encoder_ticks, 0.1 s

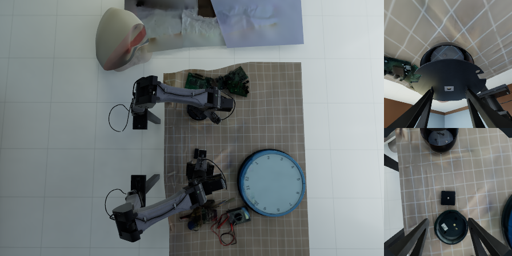R joints 18 101 82 -59 -23 -63, 328 -46 136, 5 45 -89, 99 -11 0, 74. L joints -3 111 92 -80 -5 40, 327 234 109, -16 11 -98, -68 -73 3, 62. Camera 291 49 1027, 0 8 -100, 100 0 0
2255,3194,2978,1381,1782,1327,74,2018,3312,3100,1135,1991,2502,62

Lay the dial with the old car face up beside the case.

2215,3203,2971,1451,1644,1211,66,2061,3247,3118,1191,2173,2637,45
